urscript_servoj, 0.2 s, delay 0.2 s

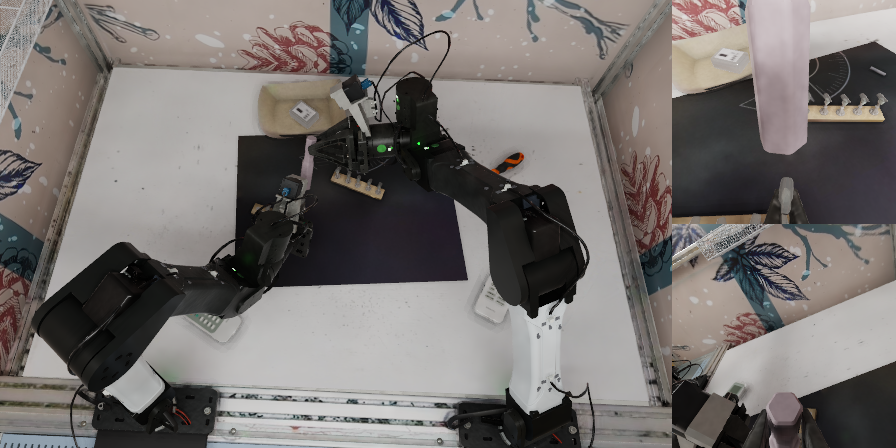R joints 24 128 91 17 -70 7, 425 61 187, -9 99 -11, 90 3 -44, 19. L joints -38 99 31 41 -17 -8, 361 88 74, 85 -29 -44, -33 -95 -1, 5. Camera -41 17 891, 42 0 -91, 5 -100 2
servoj([0.4262, 2.2312, 1.5872, 0.3018, -1.2156, 0.1279]) # right
rq_move(202) # right
servoj([-0.6630, 1.7228, 0.5428, 0.7076, -0.2935, -0.1414]) # left
rq_move(242) # left

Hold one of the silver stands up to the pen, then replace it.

rq_move(237) # right
servoj([-0.6551, 1.7140, 0.5668, 0.6850, -0.2951, -0.1446]) # left
rq_move(251) # left
